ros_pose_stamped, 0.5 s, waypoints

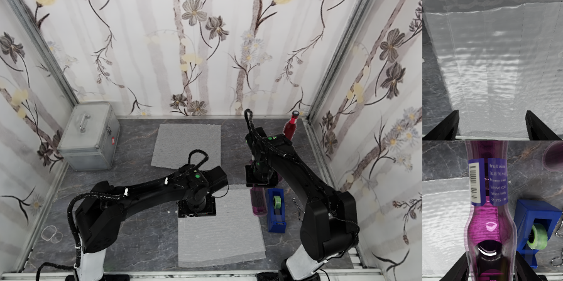R 285 -221 137, 4 0 -100, -3 -100 0, 49. L 212 -12 76, 2 -1 -100, 6 -100 1, 76. Camera -120 -48 891, 63 -1 -78, -1 -100 1
right_pose: {position: {x: 0.2847, y: -0.2213, z: 0.1371}, orientation: {x: -1.000, y: 0.013, z: -0.019, w: 0.000}}
right_gripper: {position: 0.0487}
left_pose: {position: {x: 0.2116, y: -0.0123, z: 0.0762}, orientation: {x: 0.999, y: 0.032, z: 0.011, w: 0.004}}
left_gripper: {position: 0.0765}

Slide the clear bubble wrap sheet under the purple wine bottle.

right_pose: {position: {x: 0.2828, y: -0.2216, z: 0.1558}, orientation: {x: -0.999, y: 0.003, z: -0.044, w: 0.004}}
right_gripper: {position: 0.0305}
left_pose: {position: {x: 0.2168, y: -0.0426, z: 0.0694}, orientation: {x: 0.998, y: 0.048, z: 0.030, w: -0.002}}
left_gripper: {position: 0.0800}
